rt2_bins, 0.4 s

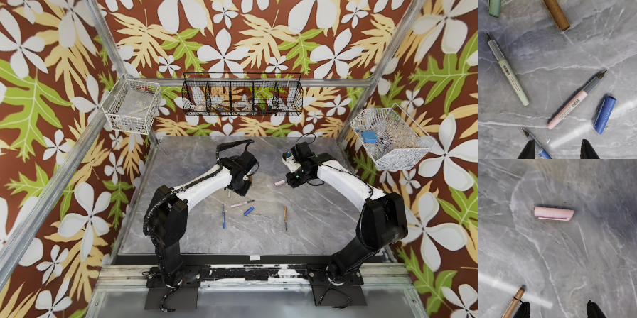R 351 -188 138, 31 5 -95, 43 -90 9, 38. L 321 56 132, 29 -11 -95, -52 -85 -6, 32. Camera -119 67 884, 63 -1 -78, -1 -100 0

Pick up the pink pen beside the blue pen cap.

0 142 134 114 121 141 185 153 125 124 106 132 139 72 167
